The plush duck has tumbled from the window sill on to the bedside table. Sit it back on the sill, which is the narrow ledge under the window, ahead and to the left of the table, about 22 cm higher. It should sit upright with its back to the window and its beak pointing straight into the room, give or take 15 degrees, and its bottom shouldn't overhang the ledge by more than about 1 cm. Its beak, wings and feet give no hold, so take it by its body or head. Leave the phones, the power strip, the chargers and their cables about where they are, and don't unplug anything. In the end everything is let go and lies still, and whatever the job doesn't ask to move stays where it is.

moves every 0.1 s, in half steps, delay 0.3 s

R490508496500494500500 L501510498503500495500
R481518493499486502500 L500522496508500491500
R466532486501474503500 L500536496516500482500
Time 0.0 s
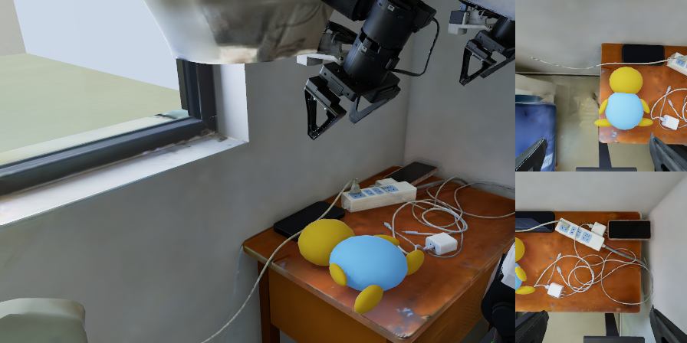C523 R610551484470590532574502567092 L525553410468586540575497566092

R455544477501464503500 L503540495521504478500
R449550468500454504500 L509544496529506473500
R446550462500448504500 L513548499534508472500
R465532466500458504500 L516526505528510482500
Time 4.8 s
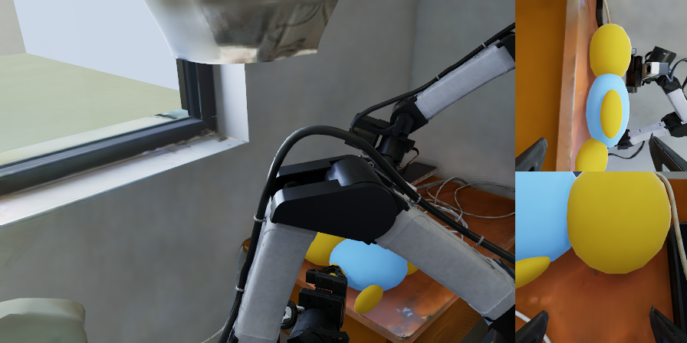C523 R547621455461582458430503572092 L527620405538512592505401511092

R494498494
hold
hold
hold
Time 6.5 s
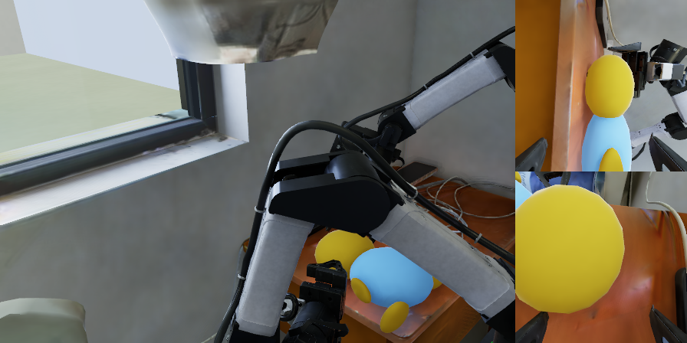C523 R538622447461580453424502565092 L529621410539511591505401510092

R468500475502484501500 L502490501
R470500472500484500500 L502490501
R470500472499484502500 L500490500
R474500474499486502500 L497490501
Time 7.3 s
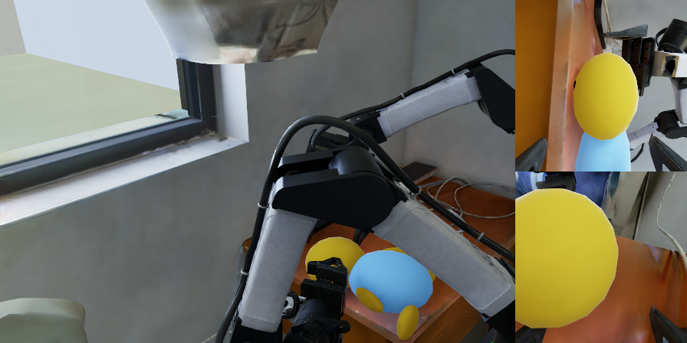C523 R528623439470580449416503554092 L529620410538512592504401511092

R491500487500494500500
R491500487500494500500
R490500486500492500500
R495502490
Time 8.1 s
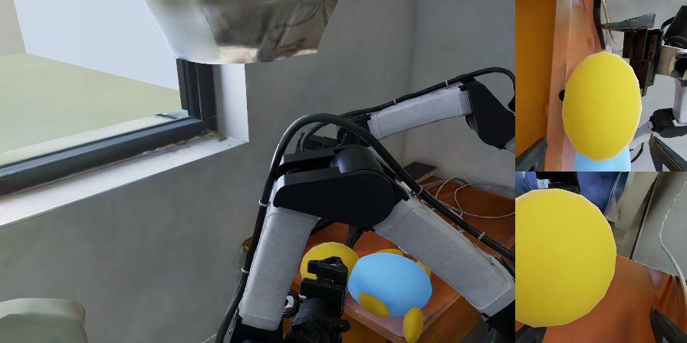C523 R523623434473580447412501547092 L529620411538512592505401511092

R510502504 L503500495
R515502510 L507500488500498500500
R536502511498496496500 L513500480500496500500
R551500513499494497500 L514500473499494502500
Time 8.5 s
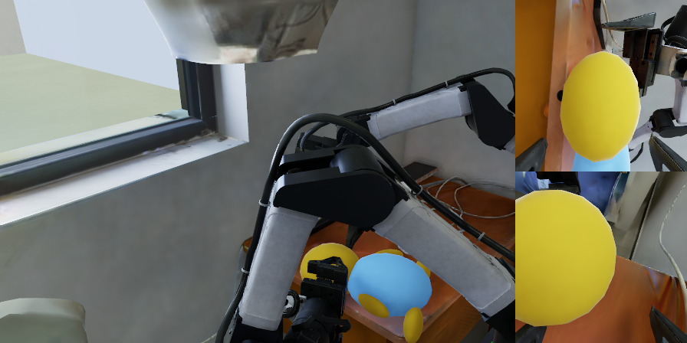C523 R523622434473580447411501546092 L529620411538512592504401511092

R554482501501488503500 L519502465499492502500
R557466496501486506500 L524502461501492503500
R545466488503486507500 L530502460501494503500
R532466482502488508500 L532504461500494504500
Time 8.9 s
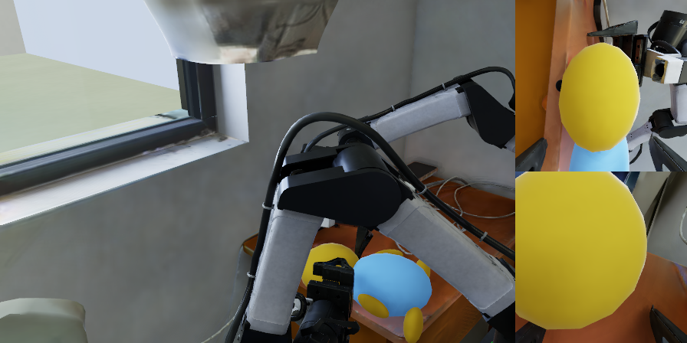C523 R529627433479580444410505543092 L531619409535511593503401511092

R513466480502492508500 L531504465500496504500
R501466472502496508500 L529502469500498504500
R492466467503498507500 L524504473500500504500
R493466470 L520504479
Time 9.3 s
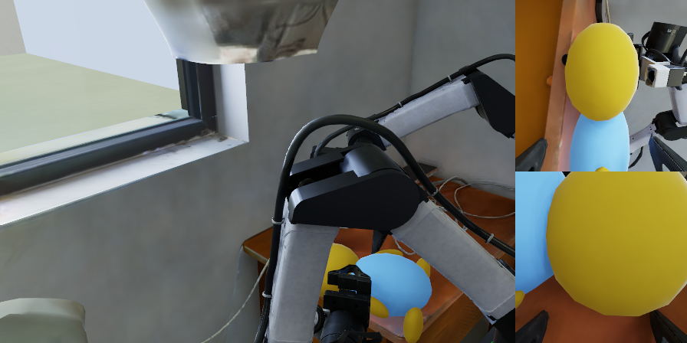C523 R536627431482580443407506537092 L535619403528511595502401511092

R493464481 L515504483
R489464488502504504500 L512502489
R487464490503506507500 L506502490
R485464490503506507500 L505502492
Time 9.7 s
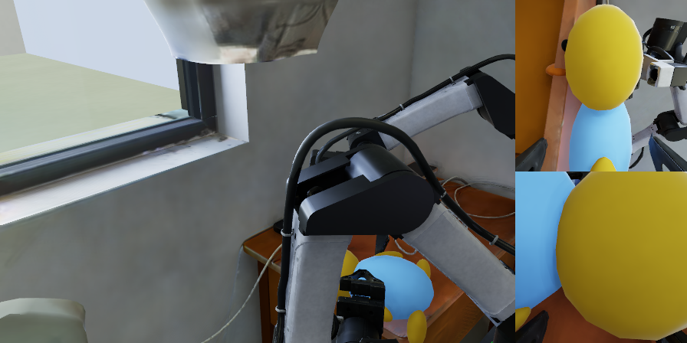C523 R536627425484580442406505533092 L538619400526511596502401511092

R487468490502506504500 L504504493
R489468491502504504500 L504504493
R486468492504504505500 L504504493
R487468494504504505500 L503502495
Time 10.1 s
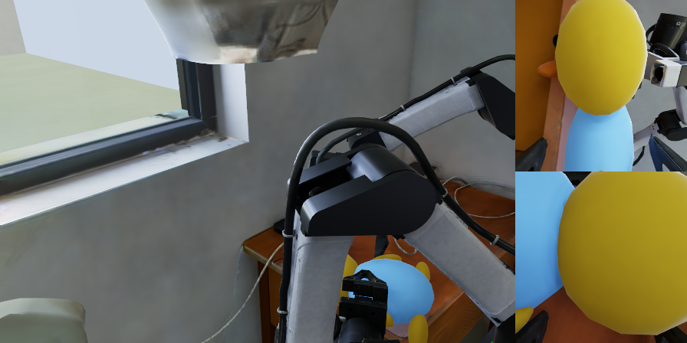C523 R534627423483580442406505533092 L538619400526511596503401511092

R490472501504506505500 L502502497
R492474505502506504500
R493474507502506504500
R494474506503506502500
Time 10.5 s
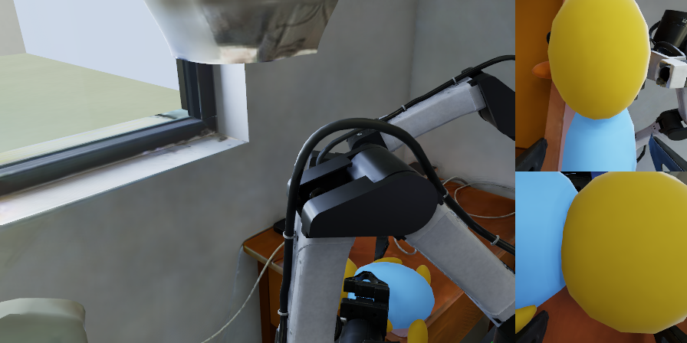C523 R534626421483580442406504533092 L539619399527512596504401511092

R494474506503504502500
R494476506504504505500
R494474506504502505500
R495476504
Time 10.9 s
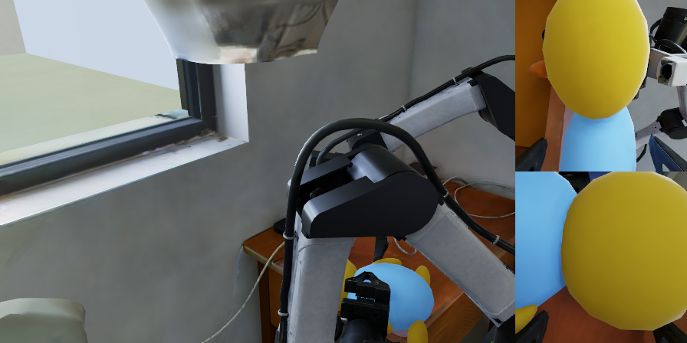C523 R534626421483580442406505534092 L539619399527512595504401511092

R498486503
R499496502
hold
hold
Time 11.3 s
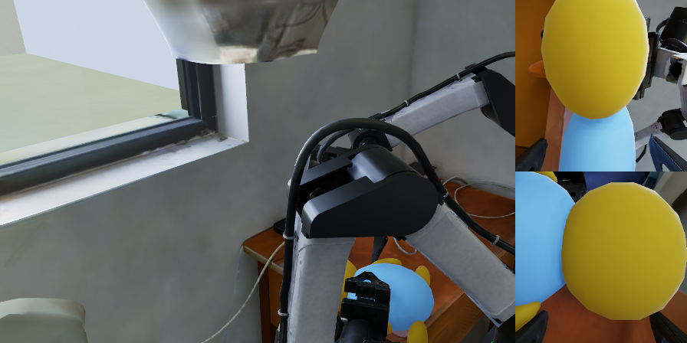C523 R533623421481580443406502535092 L539619399527512595504401511092

R504490512 L502500497501492498460
R508478524 L506500494501488498460
R518462542501502503500 L508498498499490497460
R522446556500506507500 L504494500500494500460
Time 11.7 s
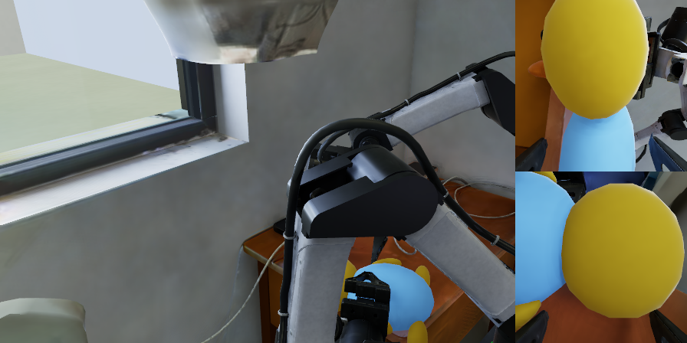C523 R533623421481580444407503535092 L539619399527512595504401511082

R533440568499510506500 L501488503500496500460
R549448566499512502500 L501482503500498500460
R553468552497510498500 L501480503
R558474543498512496500 L499472502500496500490
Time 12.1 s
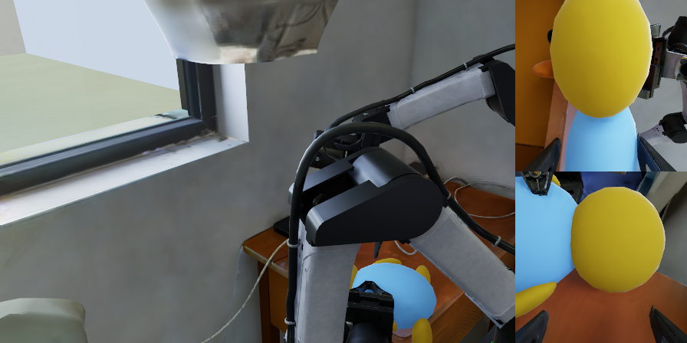C523 R536614428477580445408501539092 L540620398524511597503401511067

R562474541496514495500 L496464502
R562470541496516495500 L496462502498494499490
R566460549498522496500 L487452501498488499490
R577454555496526495500 L482440503500482496490
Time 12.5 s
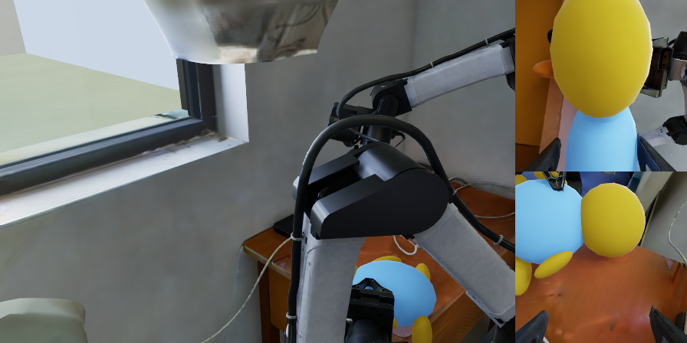C523 R542606435473580447411500545092 L539618398523512597504401511067

R577456555496528495500 L475434503502478497490
R569462552497526493500 L470436503502474497490
R558480539496522491500 L473444502502474497490
R549494531495518490500 L475450503501474494490
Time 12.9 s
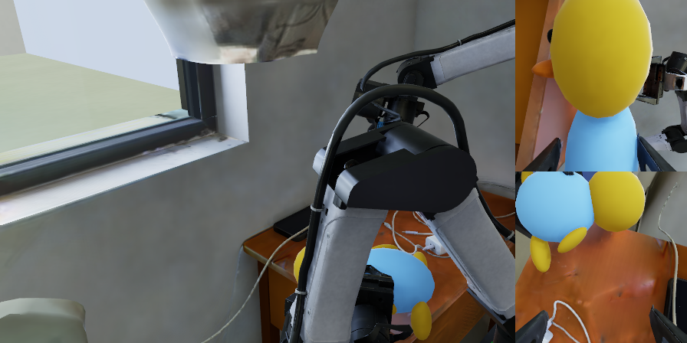C523 R554594445464580451417497556092 L537609398519513597504401512067

R532510520495512490500 L482466503501480494490
R521520511496506491500 L488478504503486492490
R514526504496504491500 L495486504503490492490
R514528504496502491500 L497490505504492493490
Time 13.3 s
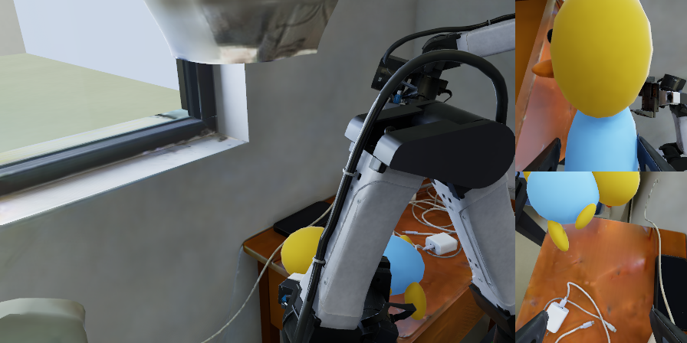C523 R560587450460579454422498563092 L533603397510514599505401513067

R512526503495502492500 L498490503503492495490
R512526503495502492500 L498490503502492497490
R510522504497502493500 L498490503502494497490
R503514502 L496494502
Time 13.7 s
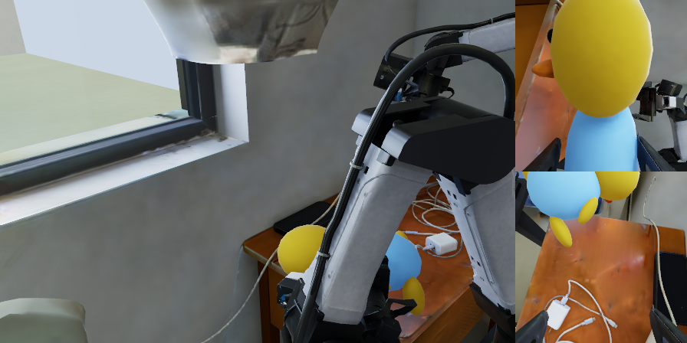C523 R561587450460580454423499564092 L533602397508513599503401513067

R502510501
R500508500
R499506502
R499506502
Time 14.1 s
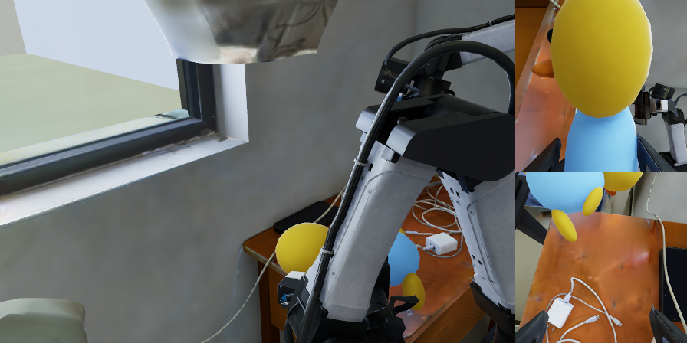C523 R562589451462580454424501565092 L532601398505512599501401512067

R499506502
R498506499
R498506499
R498506499
R498504499
R498504499
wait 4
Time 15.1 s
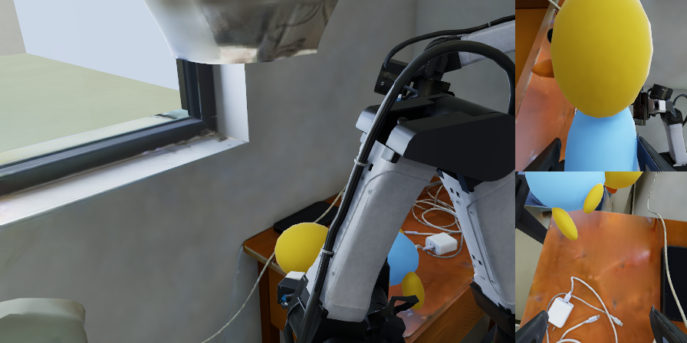C523 R562590451463580454424502565092 L532601398505512599501401512066

L489494498497496505490
L479488496495492511490
L459476493491484518490
L444468491489476521490
L427456488488468523490
L421446486491462518490
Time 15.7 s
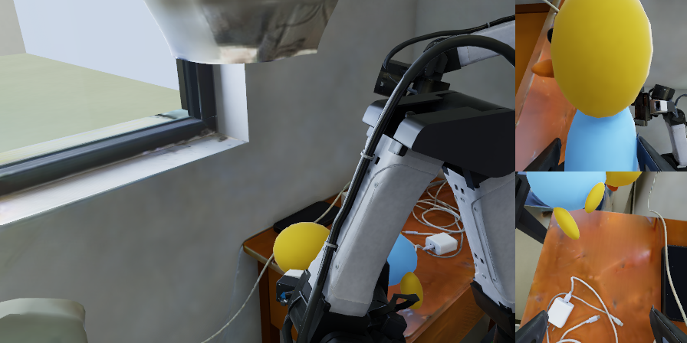C523 R562590451463580454424502565092 L531600398503514599505401514066

L423440487496460510490
L431438490501458498490
L436442493505460492490
L440448493507460488490
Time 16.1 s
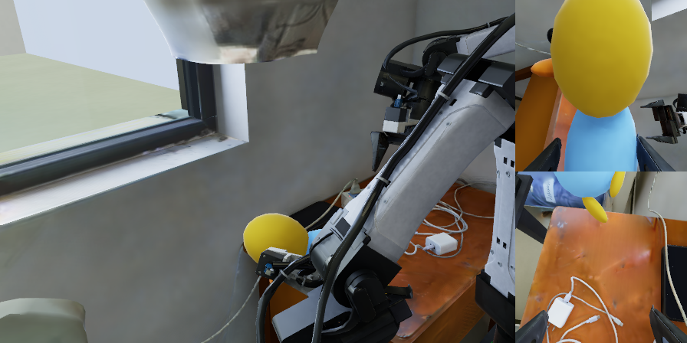C523 R562590451463580454424502565092 L518596395483525595533410530066

L439458495505462489490
L435464490501460494490
L430464487496460502490
L425464484494458510490
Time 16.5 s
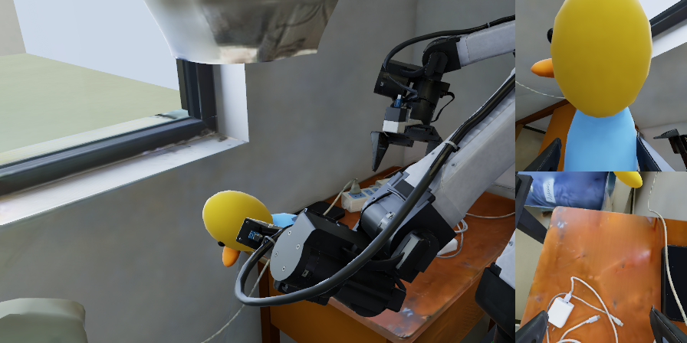C523 R562590451463580454424502565092 L504586392460523589542419541066

L421462484489458517490
L418460480488456523490
L413456477486456527490
L408454473484454530490
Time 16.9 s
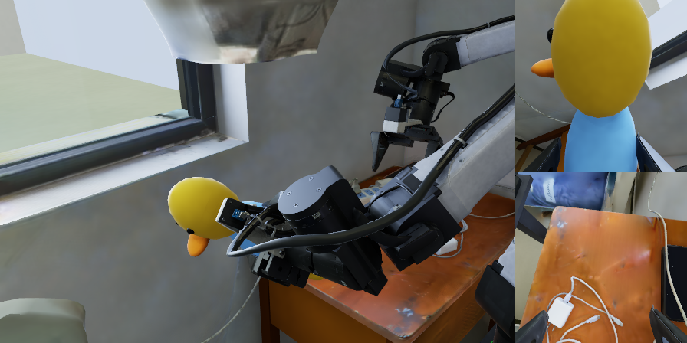C523 R562590451463580454424502565092 L493580391443522579541424550066

L403452470483454532490
L397442469482454536490
L396434466481454538490
L398430467480452539490
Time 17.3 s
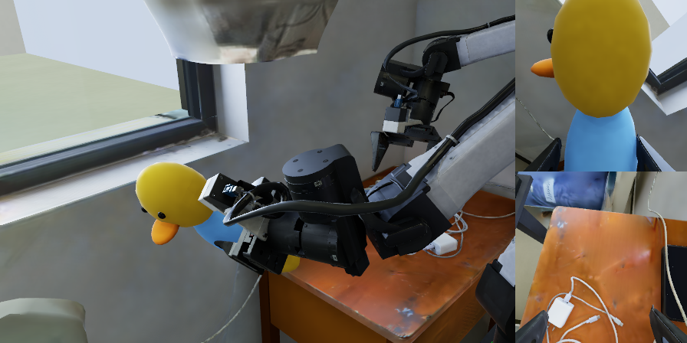C523 R562590451463580454424502565092 L482575390427518566541434563066

L401430469477452540490
L406430472476452539490
L413428474472450534490
L416426476470448533490
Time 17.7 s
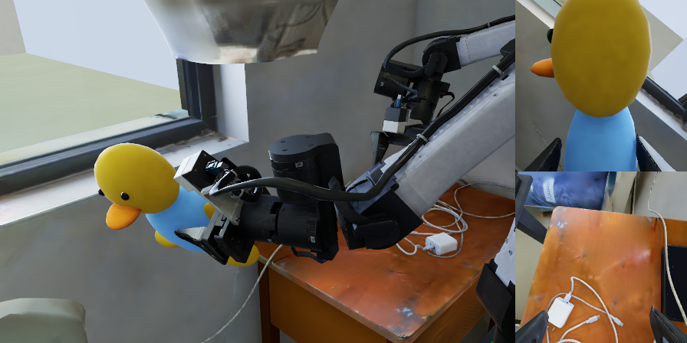C523 R562590451463580454424502565092 L469568387414510551538447575066

L419422478468446532490
L424424478467444531490
L429424477465444530490
L432424477466444528490
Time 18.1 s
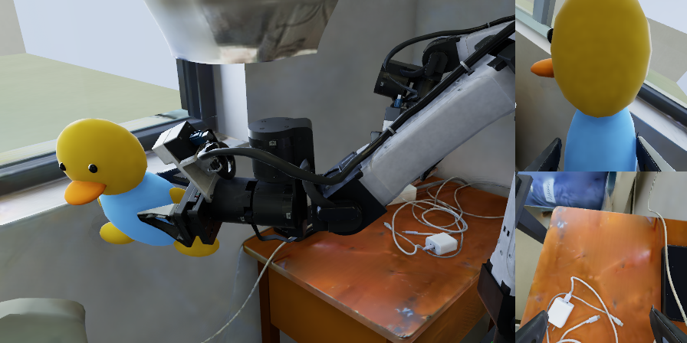C523 R562590451463580454424502565092 L457562387406503533529463588066

L433424479466444528490
L435426483467444527490
L436436500470442521490
L438444516475442517490
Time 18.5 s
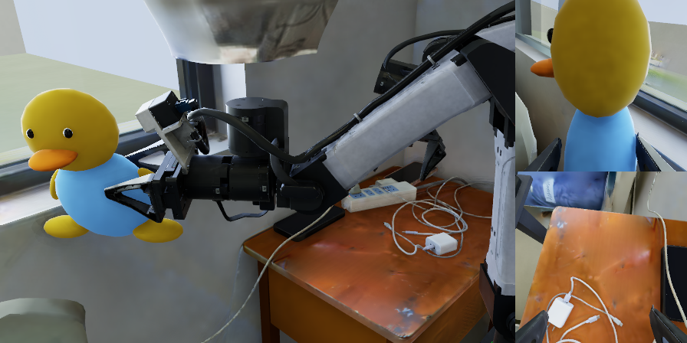C523 R562590451463580454424502565092 L446554387401495512513481597066

L446454534482448514490
L452458557490456513490
L463462567497466512490
L474474561499462506490
